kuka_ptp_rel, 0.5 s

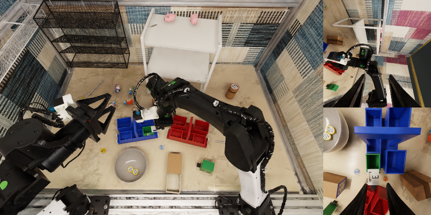R joints 42 121 103 -62 -13 -57, 309 24 100, -4 28 -96, 98 17 1, 42. L joints -37 37 49 -18 -4 -92, 235 147 371, 83 -54 -12, 12 -3 99, 47. Camera -2 0 744, 52 1 -86, 0 -100 -1

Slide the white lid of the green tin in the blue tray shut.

R: PTP_REL {A1 -2.94, A2 -2.55, A3 -3.56, A4 0.28, A5 -1.37, A6 -1.78}
R: GRIP(31.7)
